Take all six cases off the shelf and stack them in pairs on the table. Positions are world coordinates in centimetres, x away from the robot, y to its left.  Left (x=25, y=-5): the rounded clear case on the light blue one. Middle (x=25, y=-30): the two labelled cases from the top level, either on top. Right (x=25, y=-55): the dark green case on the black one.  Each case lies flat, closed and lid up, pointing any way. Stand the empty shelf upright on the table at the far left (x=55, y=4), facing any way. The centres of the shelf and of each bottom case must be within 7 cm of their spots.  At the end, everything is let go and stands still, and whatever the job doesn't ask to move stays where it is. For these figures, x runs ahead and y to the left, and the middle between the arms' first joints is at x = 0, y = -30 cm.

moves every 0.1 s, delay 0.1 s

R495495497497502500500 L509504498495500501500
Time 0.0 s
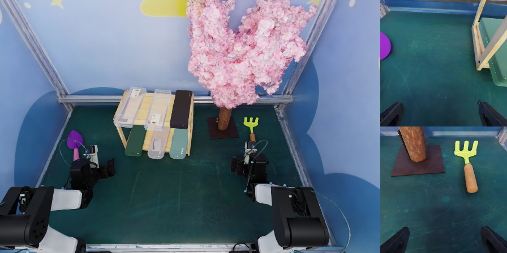C551 R562709374504553585600498497092 L406710372497548588600496505092

R490490495493504501500 L518509496489500502500
R482478497493505501500 L525505498488501502500
R479466501495506501500 L525496502490500502500
R482467500495507501500 L520492503493499501500
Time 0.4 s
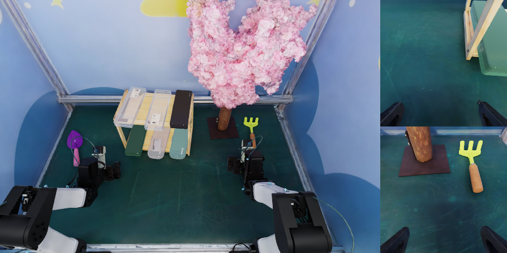C551 R556705374503556583600498497092 L414714371501557582600498501092

R484471497495507501500 L518492502494499501500
R485473496495507500500 L516493502495499501500
R482470496496506500500 L517490503496500501500
R488475497497505500500 L512489504
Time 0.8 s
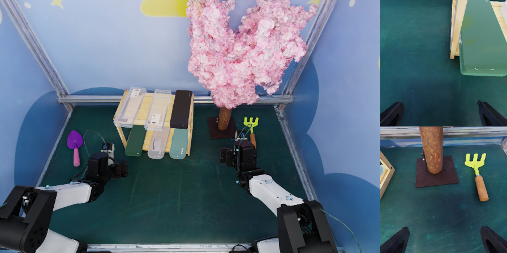C551 R548694376504557582600500495092 L422713371502562578600500497092

R489472497498506500500 L509489505
R488471497498506500500 L509489504500499500500
R481464498499505500500 L511488506
R487469499499504500500 L509488506
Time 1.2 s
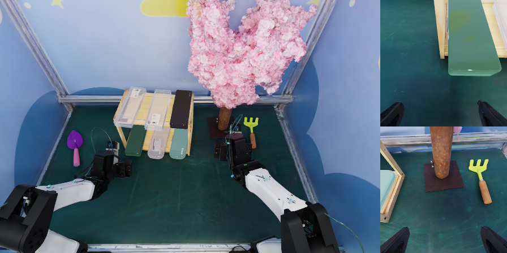C551 R541685376505558581600501494092 L426712371503565576600500495092

R488471497499505500500 L507489506501499499500
R487473496497505500500 L507490506
R480467497498505500500 L508490506500499500500
R486475498498505499500 L507490506
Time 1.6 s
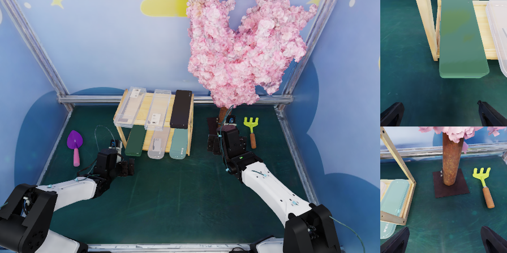C551 R534674377504557582600503493092 L429710372505565576600500494092

R488479497497505499500 L505493505
R487481496496505498500 L504495504500499500500
R480473498497504499500 L505494505
R486477498498504499500 L504494505
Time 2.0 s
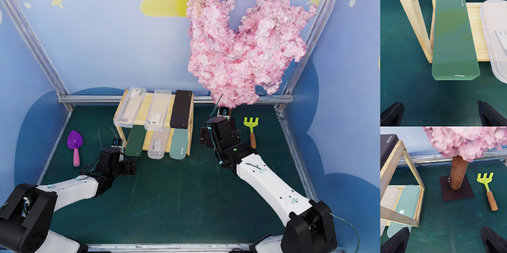C551 R527665378504557582600504493092 L431709372505565575600500493092

R486480498498505499500 L504495505500499500500
R484482499497505498500 L504496505
R479481500498504498500 L505496505499499500500
R476482503498504498500 L506496505
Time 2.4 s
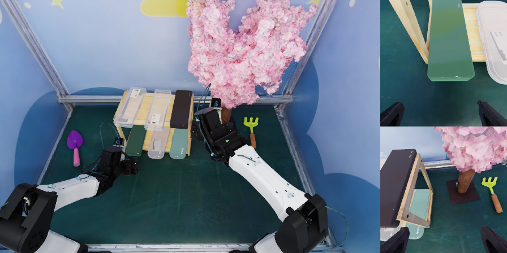C551 R518657379503557582600506493092 L433709372506566575600500492092

R475486505498504497500 L506496504498499500500
R472493510497504496500 L507496505
R471499512496504495500 L507495506
R475502514495504495500 L504496505
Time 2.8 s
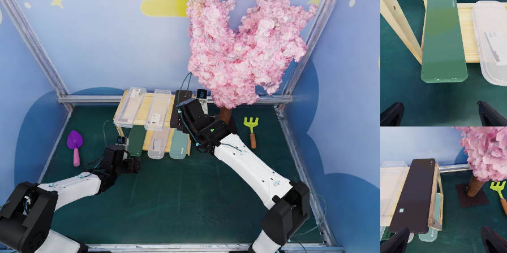C551 R507651382502557582600506493092 L436708373507567574600500491092

R478502515495504495500 L501497504
R484503514496504495500 L498498503
R488504512497503495500 L498497504
R492505510497503495500 L499497504
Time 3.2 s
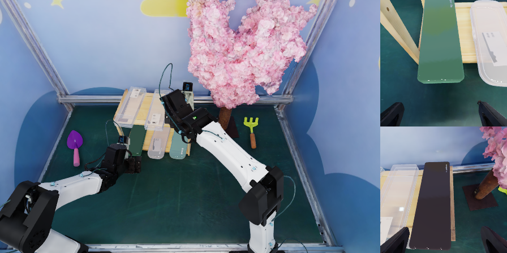C551 R497651389504559581600505492092 L436708373507568573600500491092

R494505509497502496500 L499497504
R495504508498502496500 L499498503
R497504506498502496500
R498504505498502496500
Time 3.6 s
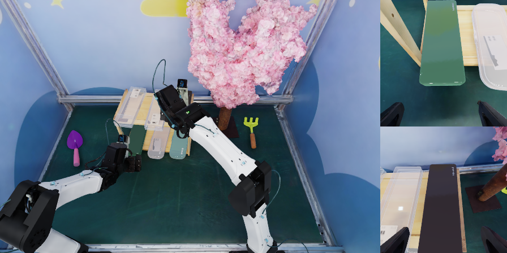C551 R493652393504560580600503492092 L436707374506567574600500492092

R498505504498502496500
R499505504498502496500
R499506504498502496500
R499505504499502497500
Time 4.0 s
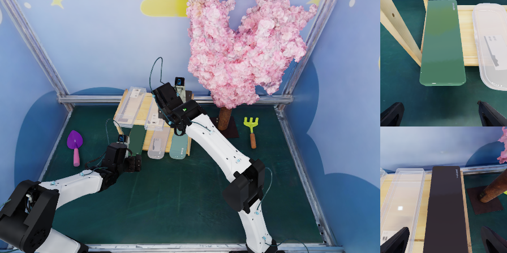C551 R491652395505561579600503492092 L436707374505567574600500493092

R499505504499502497500
R500504502499502497500
R501503501500502497500
R503504499499502497500
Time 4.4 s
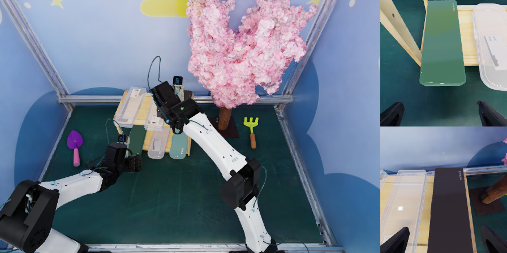C551 R490652397505561579600503492092 L436707374505567574600500493092

R504504498499502497500
R504504498499502497500
R504504498499502497500
R503504498499502497500
R502503499
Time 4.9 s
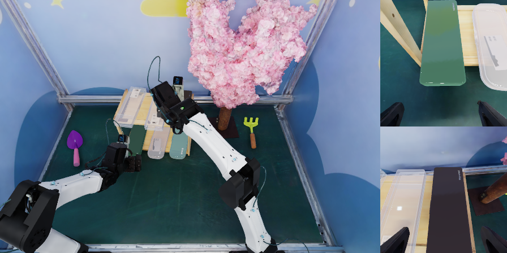C551 R490652397506561579600502491092 L436707374505567574600500493092

R500502500
hold
R500498500
R500497500
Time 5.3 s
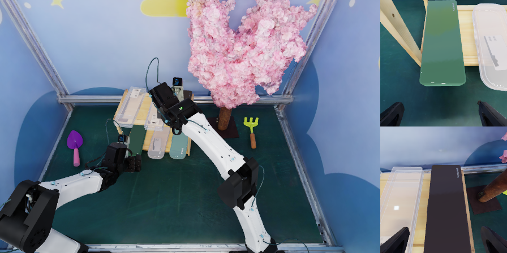C551 R491654397508561578600499490092 L436707374505567574600500493092

R500498500
R500498500
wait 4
R500505499497499501494 L503502509502501500500
R500512498494499502494 L505505518503502500500
R500515499493498502500 L505507523503502499500
R500517502492498502500 L505505523503502499500
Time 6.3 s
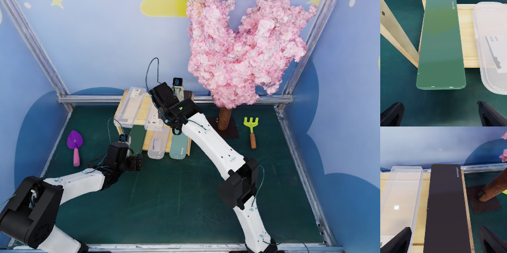C551 R491654396508562578600500490087 L437709376506568573600500492092

R500517505493499502500 L502502520503501499500
R501517507494499502500 L501501518
R503517507495500501500 L501501515
R504515507496500501500 L500502513
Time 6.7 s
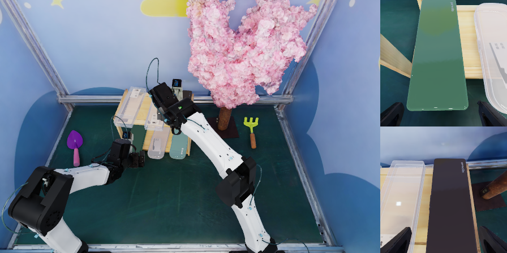C551 R490657397506565576600501492087 L438712382506567574600499492092

R502515508496500501500 L500501511
R501517509497500501500 L500500511
R502518508497500500500 L500500510
R503516507497500500500 L500500510
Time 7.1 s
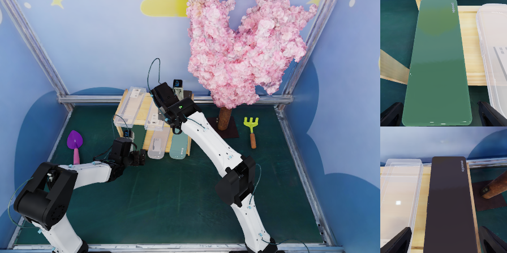C551 R490659398506566575600501491087 L438713385506567574600499492092

R503513506 L499501510501501501500
R503511506 L499501510
R502511505 L499500508
R502511505 L499500504
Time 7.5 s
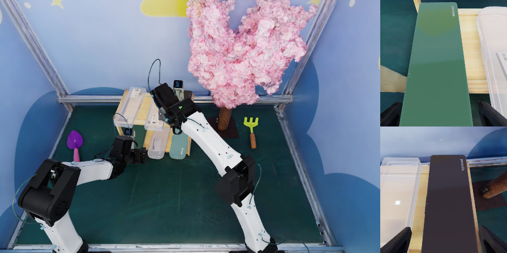C551 R490660398507567574600500491087 L439714388506567574600499492092

R502511504 L498501501
R502511504 L498501501
R501509504 L498501501
R500505503 L498501501
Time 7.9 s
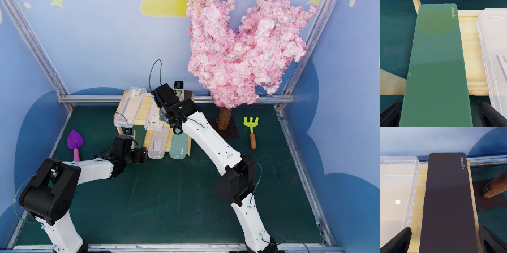C551 R491661399507568573600501491087 L439714388506567574600500492092

R499503501
hold
R500498500
hold
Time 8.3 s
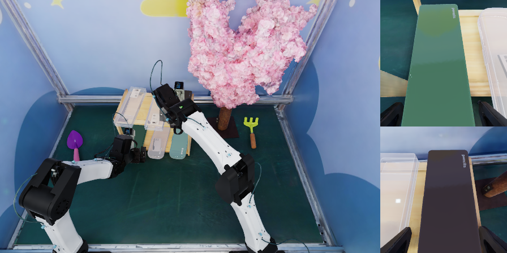C551 R491663399506568573600501491087 L438714388506566574600500491092

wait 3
L499501499
L500501499
hold
R500499500500500500460 L500501499499500500460
